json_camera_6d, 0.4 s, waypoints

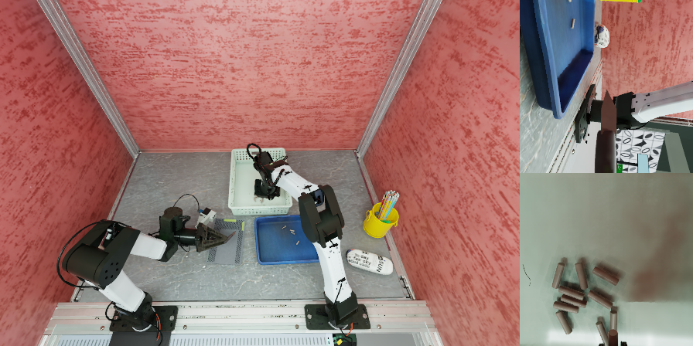R 18 95 1017, -14 43 89, 99 10 11, 9. L -126 232 828, 99 12 8, 14 -64 -75, 10. Camera 888, 0 -64 -77
{"right": {"position": [0.018, 0.095, 1.017], "rotation": [0.043, -0.898, 0.438, 0.989, 0.100, 0.107], "gripper": 0.009}, "left": {"position": [-0.126, 0.232, 0.828], "rotation": [0.036, -0.756, 0.654, 0.136, -0.645, -0.752], "gripper": 0.010}}

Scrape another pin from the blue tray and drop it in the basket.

{"right": {"position": [0.021, 0.082, 1.020], "rotation": [0.107, -0.905, 0.413, 0.985, 0.153, 0.082], "gripper": 0.024}, "left": {"position": [-0.126, 0.232, 0.828], "rotation": [0.042, -0.754, 0.655, 0.140, -0.645, -0.751], "gripper": 0.000}}
